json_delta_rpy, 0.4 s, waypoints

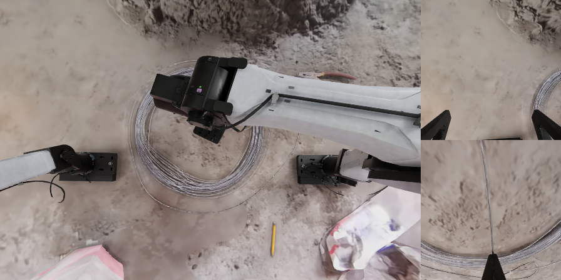R 117 -31 111, -1 -5 -100, 90 -43 1, 1. L 272 437 318, 48 -2 -88, -4 -100 0, 95. Camera 40 -25 559, 8 2 -100, 1 -100 -2

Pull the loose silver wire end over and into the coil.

{"right": {"position": {"x": -10.0, "y": 3.9, "z": -48.0}, "rotation": {"roll": -0.2, "pitch": 0.7, "yaw": -4.0}, "grip": 0.00}}
